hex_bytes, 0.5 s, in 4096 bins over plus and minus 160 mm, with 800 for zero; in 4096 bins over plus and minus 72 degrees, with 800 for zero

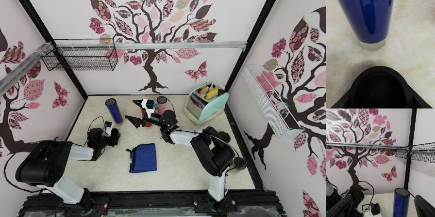R -151 495 407, -92 -31 22, 24 -4 97, 91. L -322 781 432, 19 60 78, 97 0 -23, 64. Camera 798, 0 77 64, 100 0 0

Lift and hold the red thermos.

8077FE80380080080000080B8037F98018007F5000
